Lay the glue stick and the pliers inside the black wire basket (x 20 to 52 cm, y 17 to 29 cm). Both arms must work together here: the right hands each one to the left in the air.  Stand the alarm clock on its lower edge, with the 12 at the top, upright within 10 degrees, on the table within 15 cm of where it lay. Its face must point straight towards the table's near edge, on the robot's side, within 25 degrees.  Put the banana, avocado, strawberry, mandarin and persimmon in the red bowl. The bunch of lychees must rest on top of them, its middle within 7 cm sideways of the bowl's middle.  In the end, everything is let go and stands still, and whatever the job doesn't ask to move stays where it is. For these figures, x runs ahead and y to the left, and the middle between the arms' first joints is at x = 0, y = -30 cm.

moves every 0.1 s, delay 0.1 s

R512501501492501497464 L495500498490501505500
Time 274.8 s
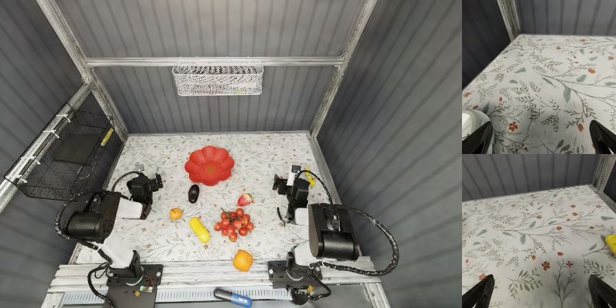C551 R562699378500537593600506497097 L394707384465537586594510533096

R524503502484502494464 L489499497481502510500
R533501503477501491480 L485497496472504515500
R534500503473499490500 L482496495467506517500
R531510497466497491500 L483505489460509518500
R531518491461496492500 L483514482454510518500
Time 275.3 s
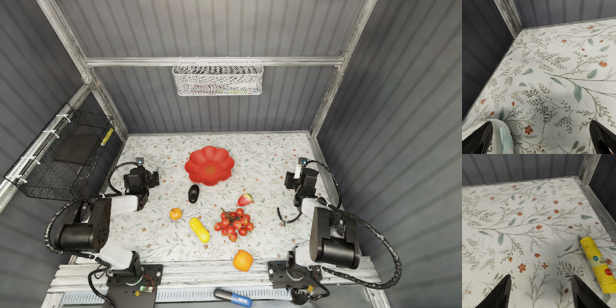C551 R573696382508553584600497492062 L390703385462549579592528527096

R532523487457494495500 L483516478450513517500
R533526484454493497500 L483514476447515516500
R534524481454492501500 L482516475444517514500
R532521479454490503500 L482519470441519512500
R532519477457490506500 L482519465439521509500
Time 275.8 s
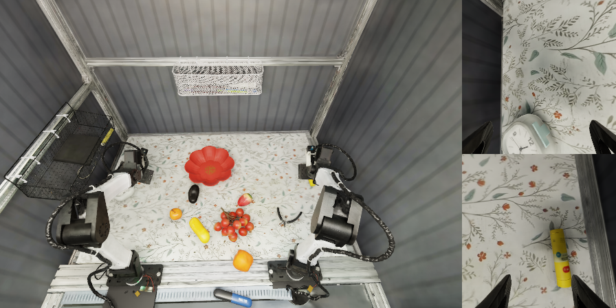C551 R590699386510584554599489499062 L383702385459575552585552493096

R530516475459489509500 L482515462438522506500
R516513473470492508500 L482511462438524501500
R502510473479494506500 L483508460438524498500
R490507474486495505500 L483505457440524493500
R491503484492496503500 L484502454442524490500
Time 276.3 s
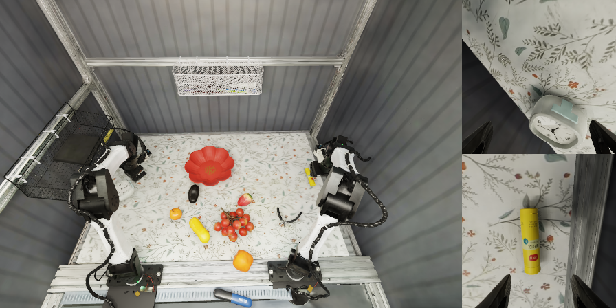C551 R602703383501597523600497508062 L374704384461591510573537443096

R494501491495497502500 L491500456455517491500
R496500495497498501500 L499499459468511493500
R497500497 L505497464478506495500
L505496474486504497500
L503497482490502498500
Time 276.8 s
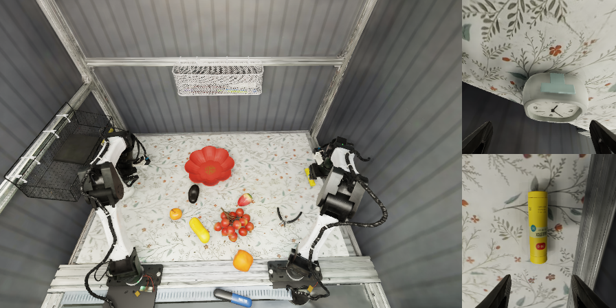C551 R600704380499599517599499511062 L370704377465592481564509424096

L502497485491501498500
L502497486492501498500
L502498489494500499500
L501501492496500499500
L500502495
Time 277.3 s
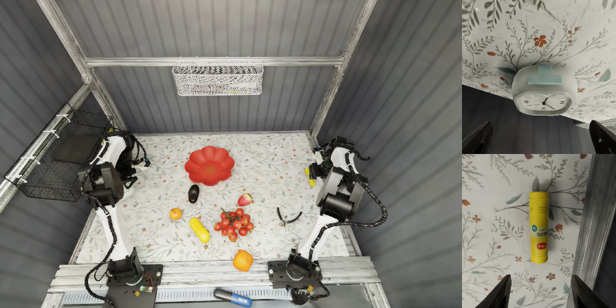C551 R600704380499599517599499511062 L370703374467591476563503422096

L500503498
L500503499
L500502499
hold
hold
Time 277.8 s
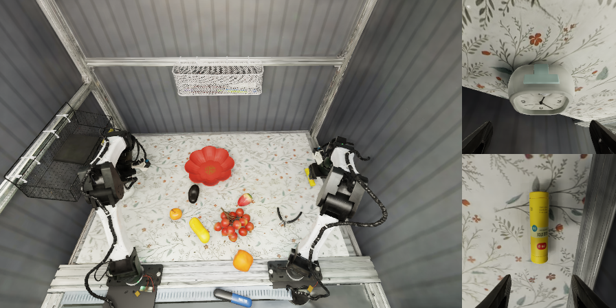C551 R600704380499599517599499511062 L371703373467591475563501422096

hold
hold
hold
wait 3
R498513501 L496509499501501500500
R496527503 L492518497501502501500
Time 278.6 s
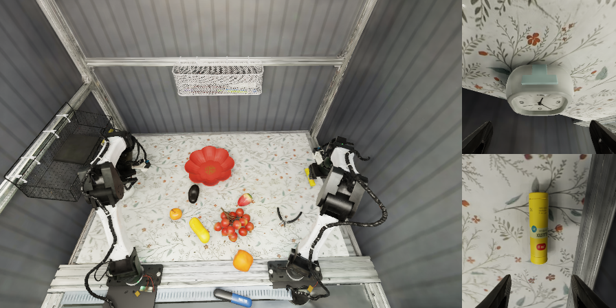C551 R600704381499598518599499511062 L371704372467591474563500422096

R496537504 L490522496
R496542502 L489517501504503502500
R499534503 L491510505505502501500
R500525503 L493507504504502500500
R500514502 L494502506505502501500
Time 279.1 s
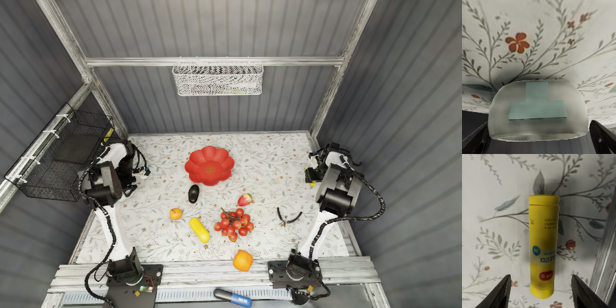C551 R599716382499599517599499512062 L368714368467590471562498421096

R499508499 L496503506505501501500
R498506497 L496502504504501501500
R498506495 L495501505505501501500
R497506494 L495501504504501501500
R497506493497501501500 L495501504504501501500
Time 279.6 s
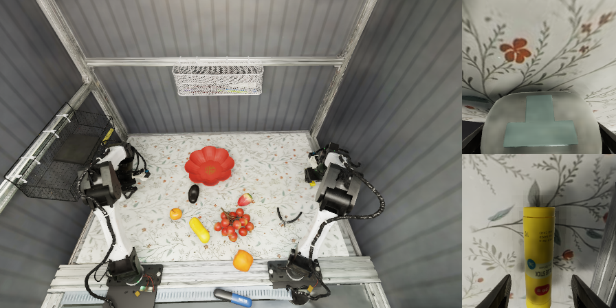C551 R600717384500598519599498512062 L366717368467590472562498421096

R497505494 L496498506504501501500
R498503496 L497496506504501501500
R498503496 L498494506504501501500
R499502497 L498494505503501501500
R499501498 L498493505503501501500
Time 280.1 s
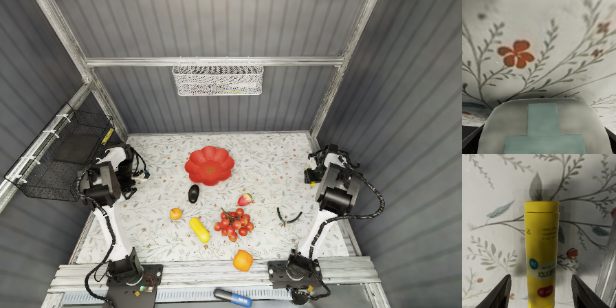C551 R599718383499598517599499511062 L366719368467590473561499421096

L498493504503501501500
L498493504503501501500
L499493504503500501500
L499494503
L499495503
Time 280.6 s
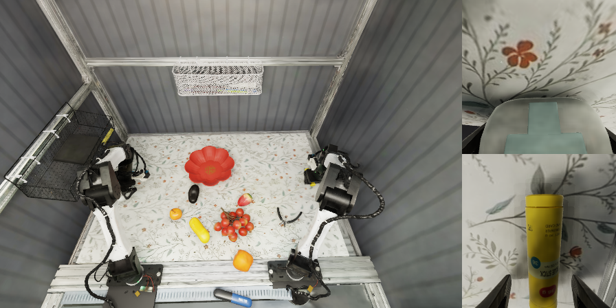C551 R599719382499599516599499511062 L365718368466591474561500421096

R501499501 L499496502
R501499501
R501499501
R501499501
R501499501501500500460 L500500500500500500460
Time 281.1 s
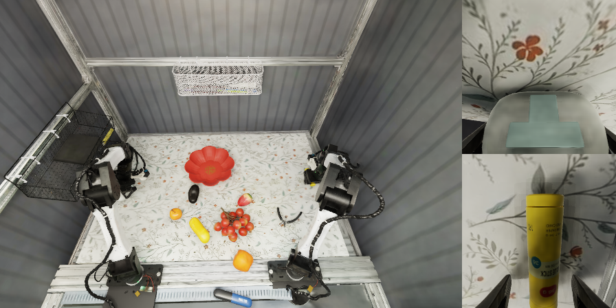C551 R599719382499599516599499511062 L365717369466591475561501421096

R501499501501500500460 L500500500500500500460
R501499501501500500460 L500500500500500500460
R501499501501500500475 L500500500500500500460
R501499501501500500476 L500500500500500500460
R501499501501500500476
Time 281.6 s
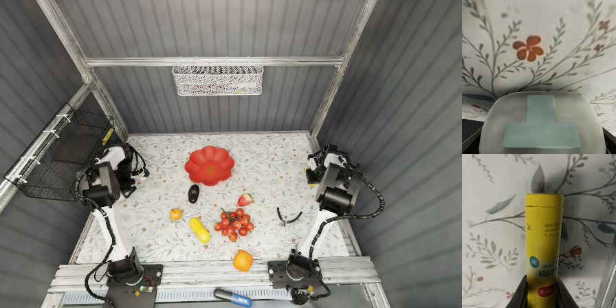C551 R599719382499599516599499511025 L365717369466591475561501421092

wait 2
L506492501
L511484502
R500490500 L520470505510494499490
R499481498 L527457508520488498490
R491470498507489501490 L533455510535479494490
R483458499515478501490 L533464512547472491490
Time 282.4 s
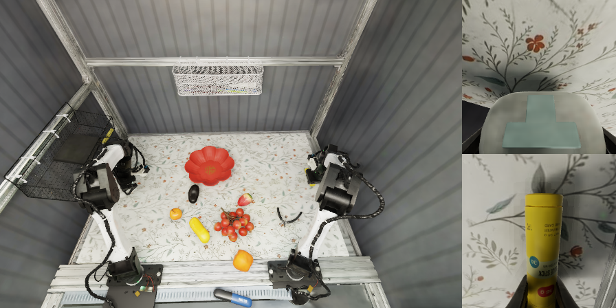C551 R598718382498599516599500512025 L369709370467593484566510425092

R466451500524467501490 L531480516553469486490
R454450501528461501490 L529490526557469483490
R440453504533455500490 L525495535557473480490
R430455508535451500490 L522493541557476478490
R418455509538448500490 L518489544556481478490
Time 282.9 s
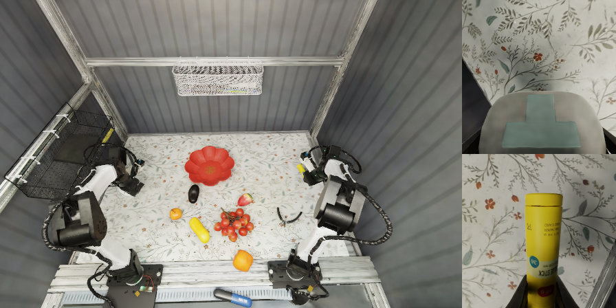C551 R585704377487592537588493547025 L381704366479594528589530465092

R415452510539448500490 L515485545555484478490
R415451509541450500490 L513482543552488479490
R415450507541451501490 L511479542550491480490
R414451505541453501490 L509476540547495482490
R414451503541454501490 L508474537545497483490
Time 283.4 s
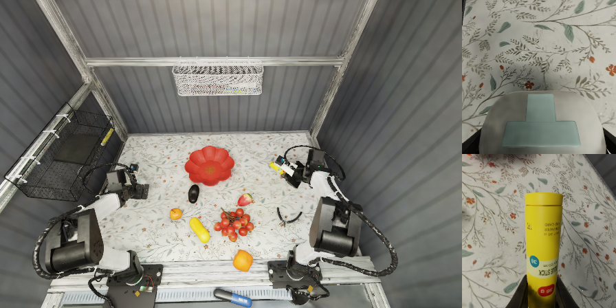C551 R554692377458572555547465581025 L387711371490574566599516497092

R414451501541456502490 L506478533539500487490
R415450499542458503490 L506487528533501489490
R416449497542460504490 L505493523525502493490
R417448496542461505490 L505499516518503496490
R417448496543462506490 L504499510511503498490
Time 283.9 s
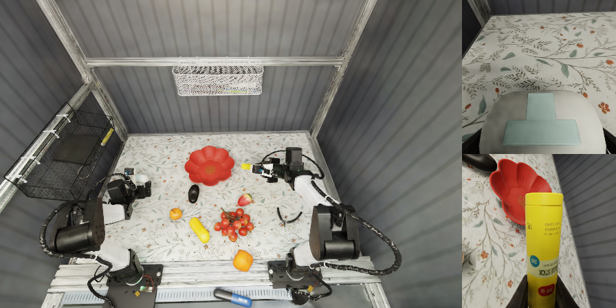C551 R522680376428547550505431572025 L388711378495549587600502504092

R418451496542463507490 L504499506507502499490
R420449498542466507490 L504499504504502499490
R422445499542468509490 L504499503504502499490
R429444498540471510490 L504499504504502499490
R435449496536474510490 L504499503504502499490
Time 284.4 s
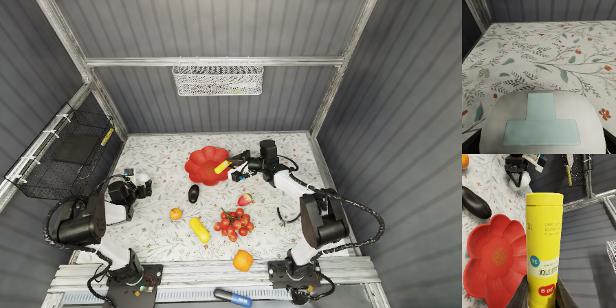C551 R491669375407524528486407534025 L388711380496544589600501504092

R445457495531479509490 L503499503503502499490
R452461494527482508490 L503499502
R470471495519488506490 L502499501
R485479497513493504490 L502499501
R495486498508497503490
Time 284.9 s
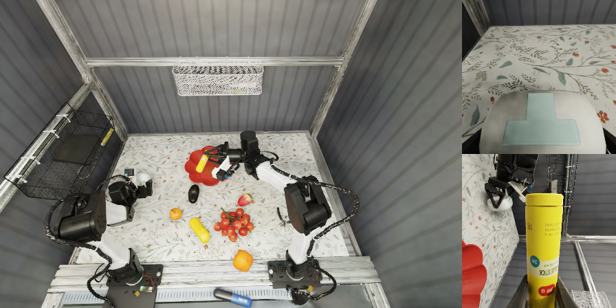C551 R472659374401511510489401502025 L389711380498542591600500503092

R497488500506498502490
R497488500505498502490
R497489500504498502490
R498491500503499502490
R498495500
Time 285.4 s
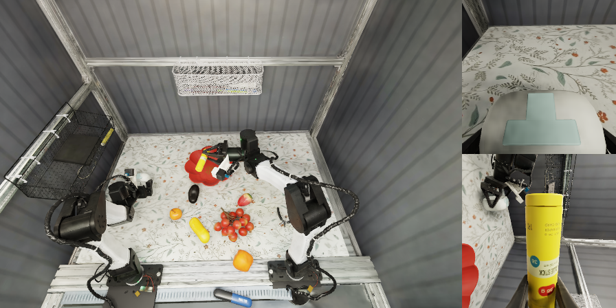C551 R472656374401510509490401497025 L389711380498542591600500502092

R499498500
hold
hold
hold
L499499500500500500514
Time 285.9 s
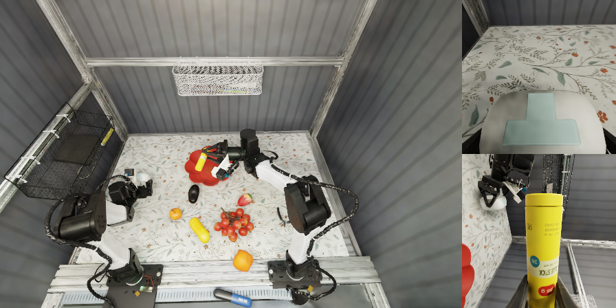C551 R472655374401509509491401496025 L389711380498542591600500502092

L500500500500500500506
L500500500500500500505
hold
L500497498
L500494496
L500489493
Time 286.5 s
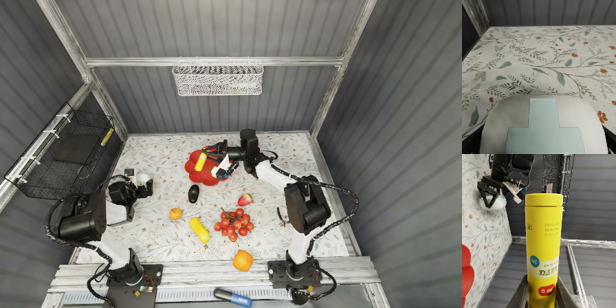C551 R472655374401509509491400496025 L389711380498542591600500502096

L501486490
L501484487
L500486484497500499500
L502485481493503497500
L504483478491506495500
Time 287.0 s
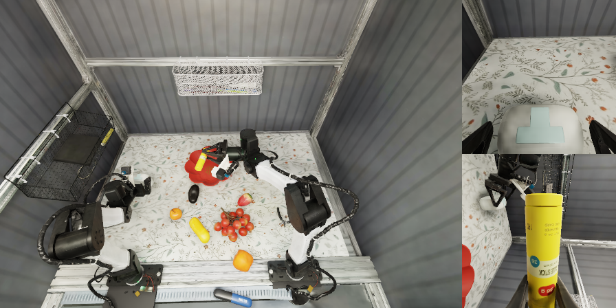C551 R472655374401509509491400496025 L390702378498538592600500502096

L513481479486511491500
L521477483484515489500
L533476485480519485500
L542478481477522483500
L551478478473523480500
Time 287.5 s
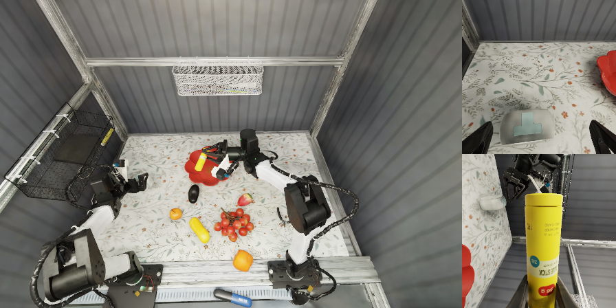C551 R472655374401509509491400496025 L394687375515545588599490489096

L559475475471525478500
L569468473469526476500
L574466471466527474500
L578467469463526472500
L579465466460524471500
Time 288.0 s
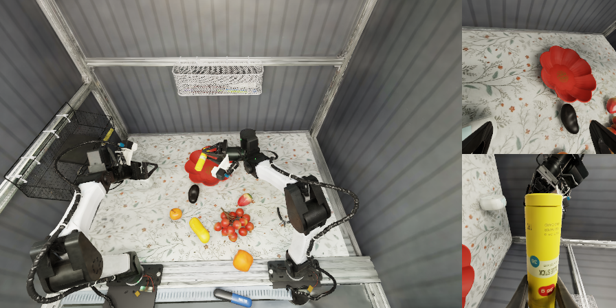C551 R472655374401509509491400496025 L415669374551557565586462466096

L579464465458522471500
L578462466457521472500
L572466468457518474500
L566471469458516476500
L558484471462512480500
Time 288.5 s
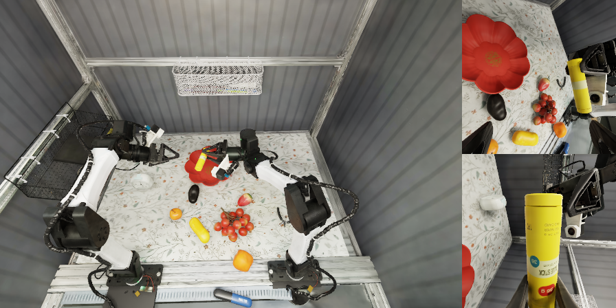C551 R472655374401509509491400496025 L446653369581554522558426466096

L554494475467509484500
L548503480476505489500
L543507486484502493500
L534510492490500495500
L527506495495499497500
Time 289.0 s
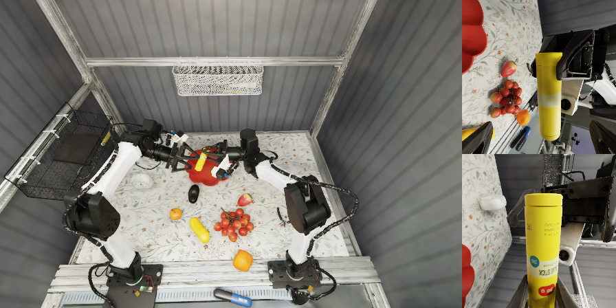C551 R472655374401509509491400496025 L466655363589545497544411486096

L515496498499499497500
L507490497
L501490496
L499491493
L498492492
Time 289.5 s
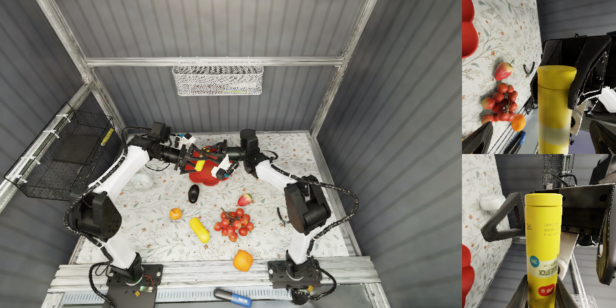C551 R472655374401509509491400496025 L472657364590543497542410489096

L498493492
L498494492
L499498494
L499502495
L500503497
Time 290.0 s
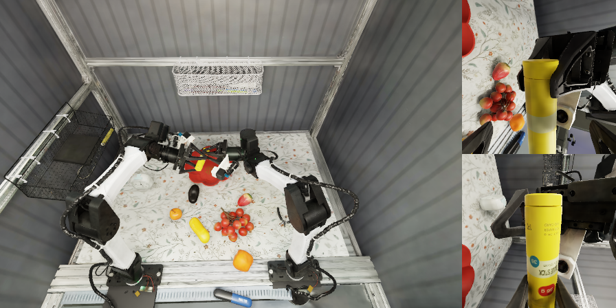C551 R472655374401509509491400496025 L472654363591542498542410487096

L500502498
hold
hold
hold
L500500501500500500460
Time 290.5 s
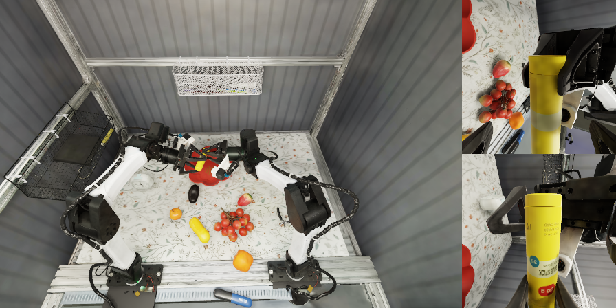C551 R472655374401509509491400496025 L472655362590543497542410489096

L500499501500500500460
L500500501500500500460
L500500501501500500460
L501499501501500500460
L500500501501500500471
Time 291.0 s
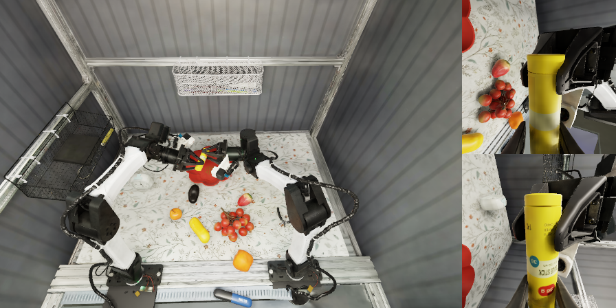C551 R472655374401509509491400496025 L472655362591542496542410489027

L500501502501499501476
L500501502501499501476
L500501502501499501476
hold
hold
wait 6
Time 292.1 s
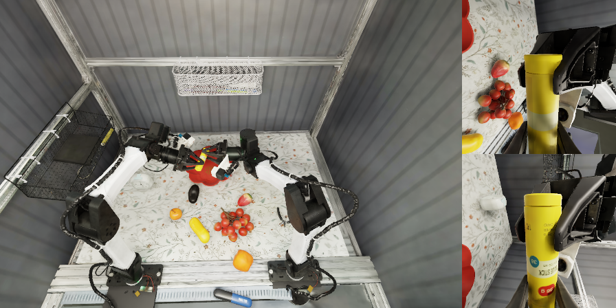C551 R472655374401509509491400496025 L472654362591542497542410489025

hold
hold
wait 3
R499501499500499500526
R499500499500499500526
R500501499500499500523
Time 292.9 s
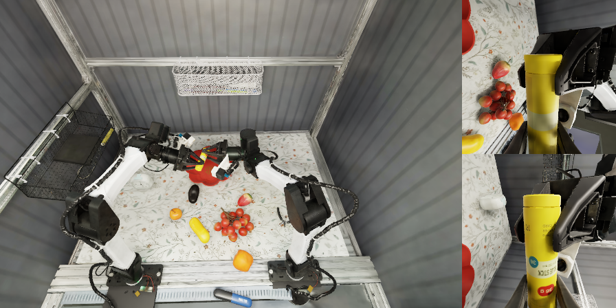C551 R472655375401509509491400496038 L472655363590544498543410488025

L500497497499502498490
R500502499 L501496496498502497490
R500502499 L501496496498502497490
R500502499 L502496495498503497490
R500502499 L501496496499502497490
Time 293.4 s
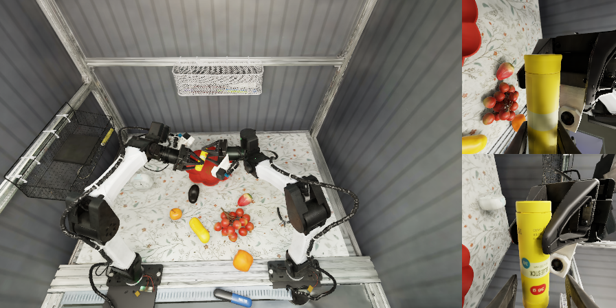C551 R472655375401508509491400496049 L471656363589545499544411489025

R516501498497501499500 L501497497499502498490
R533500498495502499500 L501498498
R545507493477512495500 L489493499502500500490
R553511489460522492500 L477488501504498501490
R551518482446530491500 L457480500512493507490
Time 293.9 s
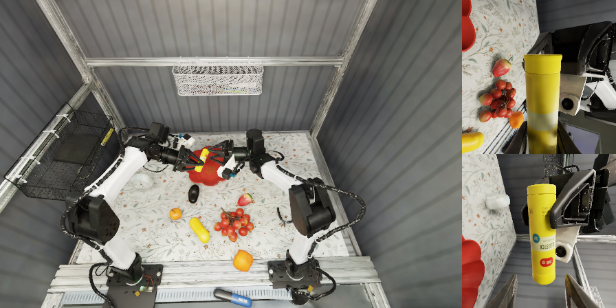C551 R480656374401511513489401506049 L471655361590543497543410489025

R550527482438535491500 L443473498520488513490
R552543483433540491500 L430466490527484520490
R555554484431544490500 L421462486531482525490
R559561482431547490500 L415466486530481530490
R561561478433549490500 L412474488527481532490
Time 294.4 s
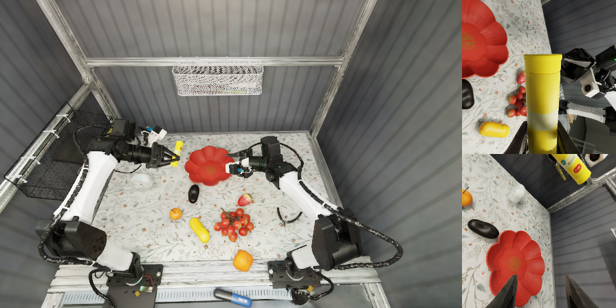C551 R496659366413536534497427568049 L447642360581552525558422475025

R564562474435552489500 L410482488523481536490
R566563470437554488500 L409485487520481538490
R568563466440557487500 L408486484517481541490
R570561463443559485500 L407485483514481543490
R573559460448561483500 L405489481507480546490
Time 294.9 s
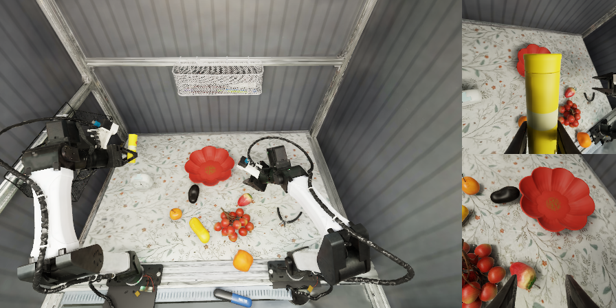C551 R515676359443573538542487590049 L413632356546564561588459476025

R575558458451561480500 L403492481500480547490
R575557458456559478500 L401500480492479547490
R574558456458556476500 L398507480487478546490
R567551457465548477500 L403522482480478541490
R561543460472541478500 L409529482476479537490
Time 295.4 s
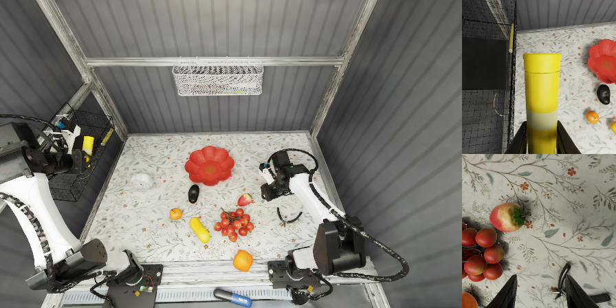C551 R538695350482597516590510542049 L379629349494574566600509499025

R542527469482527484500 L423538486472483527490
R527515478489516489500 L433545489470485519490
R515507484493508493500 L448546492469489508490
R511505486494505495500 L461545491469492500490
R510506486494504496500 L472535489476494498490
